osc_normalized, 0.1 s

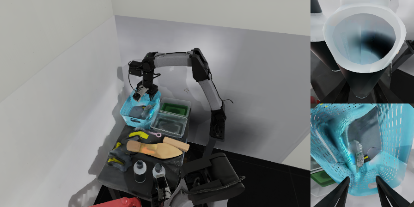R 428 -240 113, 8 -2 -100, 95 -29 9, 62. L 228 189 45, 46 -85 -24, -86 -50 10, 47. Camera 156 517 821, 20 -70 -69, -96 -28 0

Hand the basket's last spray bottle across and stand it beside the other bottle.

[-0.006, 0.005, -0.044, 0.040, 0.038, 0.023, -0.35, 0.001, 0.000, 0.002, 0.000, 0.000, 0.000, -0.73]
